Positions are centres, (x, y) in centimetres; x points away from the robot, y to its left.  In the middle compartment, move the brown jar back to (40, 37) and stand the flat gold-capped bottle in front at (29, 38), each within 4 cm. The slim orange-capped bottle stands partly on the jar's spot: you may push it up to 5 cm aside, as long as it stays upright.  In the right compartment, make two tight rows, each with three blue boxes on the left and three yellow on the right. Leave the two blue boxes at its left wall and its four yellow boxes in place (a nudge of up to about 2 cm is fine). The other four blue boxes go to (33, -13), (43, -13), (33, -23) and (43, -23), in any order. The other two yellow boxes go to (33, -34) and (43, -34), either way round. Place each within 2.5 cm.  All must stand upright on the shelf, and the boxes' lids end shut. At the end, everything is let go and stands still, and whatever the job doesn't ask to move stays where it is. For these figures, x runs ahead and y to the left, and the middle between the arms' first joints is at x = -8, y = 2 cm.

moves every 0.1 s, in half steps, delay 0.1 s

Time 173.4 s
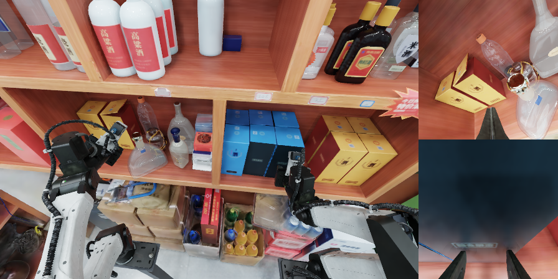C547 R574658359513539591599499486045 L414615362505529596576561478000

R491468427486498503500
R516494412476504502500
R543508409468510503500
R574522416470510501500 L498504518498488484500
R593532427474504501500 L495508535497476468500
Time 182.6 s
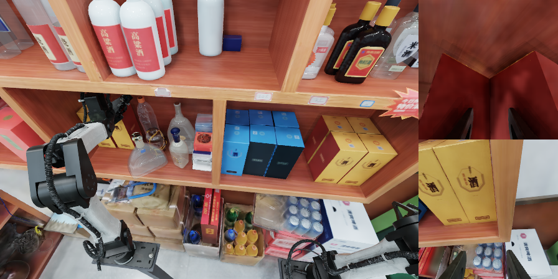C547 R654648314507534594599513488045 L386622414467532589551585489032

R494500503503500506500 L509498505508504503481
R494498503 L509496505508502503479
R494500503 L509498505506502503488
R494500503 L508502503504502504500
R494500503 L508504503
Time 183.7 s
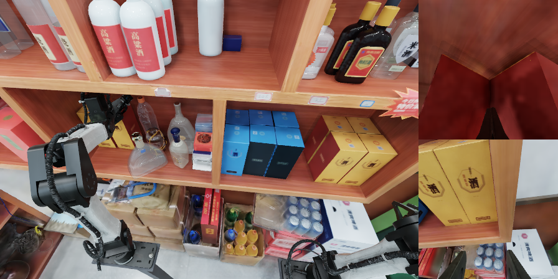C547 R654648314507533594598514488045 L386622414467530589551586490000

R496502500 L508498497
R496500500 L508498497
R496500502 L508498497
R494502503 L508498497
R496502502 L508498497
R496502500 L508498497
R494502501 L508494499
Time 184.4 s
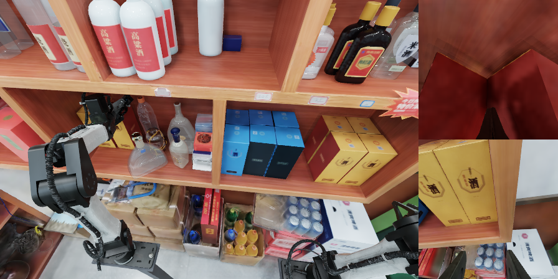C547 R654648314507533594598514488045 L387623413467530590550586490000

R494502503 L506490499
R494502503 L504490500
R494502503 L504492498
R494502501 L504492498
R494502501 L504492498
R496502500 L504492498
R496502502 L504492498
R496502502 L504492498
R496502500 L504492498
R496502500 L504492498
R496502500 L504492498
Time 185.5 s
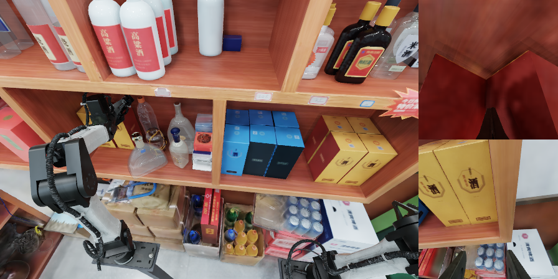C547 R654648314506533594598515488045 L387623414467529590550586490000

R496502500 L502490498
R496502500 L500490498
R496502500 L498490498
R496502502 L498490498
R496502502 L498490498
R496502502 L504484480502500500514
R496502500 L510480461502500500508
R496502500 L523474446503498494506
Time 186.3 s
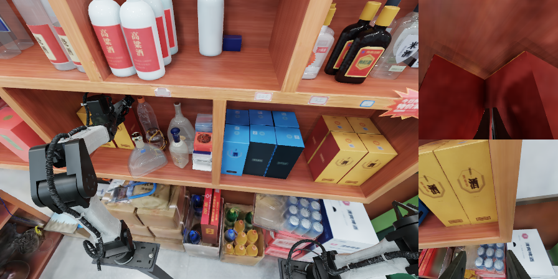C547 R654648314506533594598515488045 L388623412468529590550586490007

R496502500 L530472441505496487500
R496502500 L544488454504490463500
R496502500 L549512463504482441500
R496502500 L554530473501476426500
R496502502 L551542471500472418500
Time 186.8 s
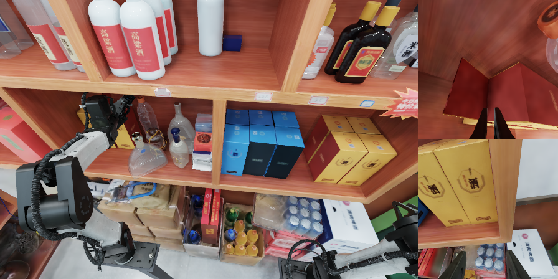C547 R654648314506533594598515488045 L398616404470526592565576499009

R496502502 L543542470500468416492
R496502500 L537538468502464413492
R496502500 L522542474502460413500
R496502500 L508546479503458411500
R496502500 L494546482504458413500
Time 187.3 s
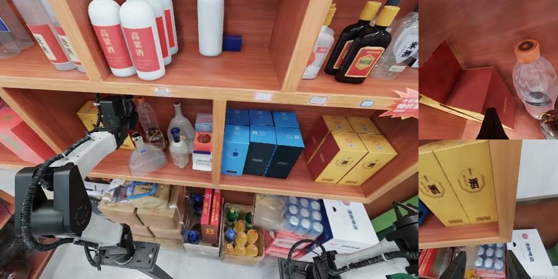C547 R654648314506533594598515488045 L407620401471536589590541513000

R496502500 L491546487506456413500
R496502500 L493546491504458415500
R496502500 L493548493504458417500
R496502500 L494542497498468440500
R496502500 L492534499494478460500
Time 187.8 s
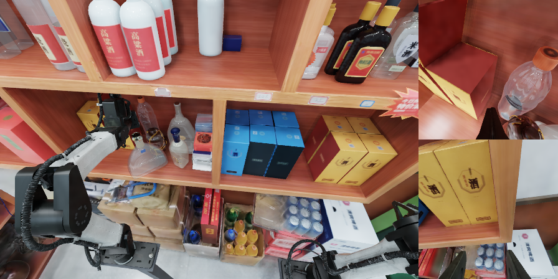C547 R654648314506533594598515488045 L408625399471543585592489537000

R496502500 L492530501492486479500
R496502500 L492524503491492487500
R496502500 L492520503491494493500
R496502500 L492520503489496495500
R496502500 L492520503489496495500
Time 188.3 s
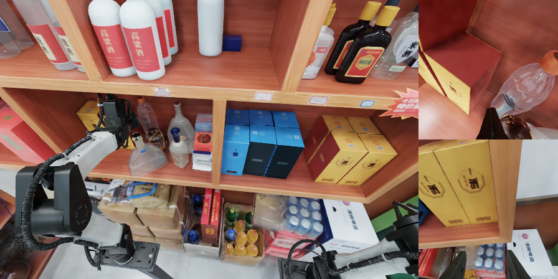C547 R654648314506533594598515488045 L408627399471545585590482540000

R496502500 L492520505489496495500
R496502500 L492520505489496495500
R496502500 L492520505490496497500
R496502500 L492518505490496497500
R496502500 L492518503490496497500
R496502500 L492518503490496497500
L492518503490496497500
L492518505490496497500
L492518505490496497500
